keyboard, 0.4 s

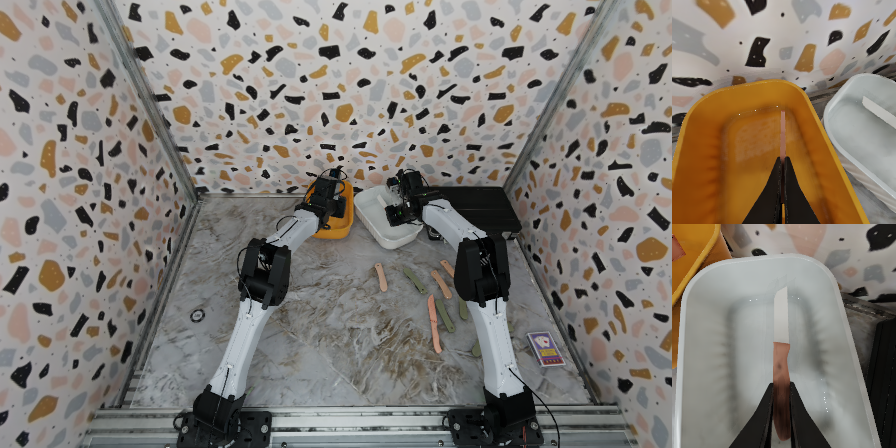R 200 806 723, -19 82 54, 94 -1 34, 16. L 8 793 776, 26 58 77, 96 -5 -29, 4. Camera 871, 1 76 65, 100 -1 0

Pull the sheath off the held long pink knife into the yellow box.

R> f11 x16 L> f11 s1 x4
